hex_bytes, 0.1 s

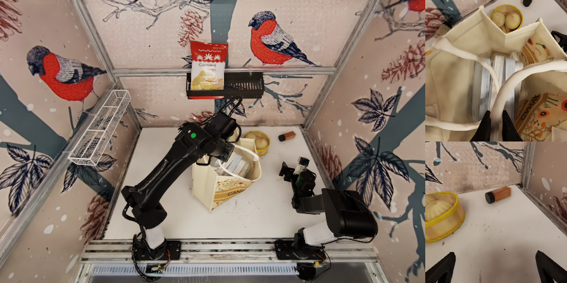R 411 789 488, 18 26 95, 98 8 -21, 92. L 36 546 411, 28 82 50, 85 4 -53, 13. Camera 887, -1 77 64, 100 1 0

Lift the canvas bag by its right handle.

8008008008008008000008368737C07D68677BBB96
